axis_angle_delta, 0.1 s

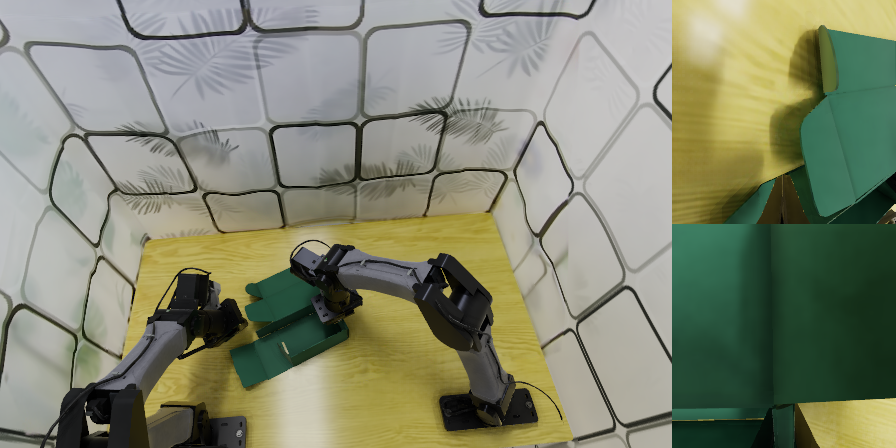R 233 -7 39, -1 -1 -100, 37 -93 1, 8. L 233 219 51, 30 -44 -85, 34 -78 52, 0. Camera -138 15 976, 56 -4 -83, -9 -100 -2

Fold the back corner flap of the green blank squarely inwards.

right position: 0.0 0.0 0.0; rotation: -0.49 -0.66 -0.58 0.1; gripper: 0.3
left position: 0.0 -0.5 -0.1; rotation: -0.62 0.71 0.34 0.1
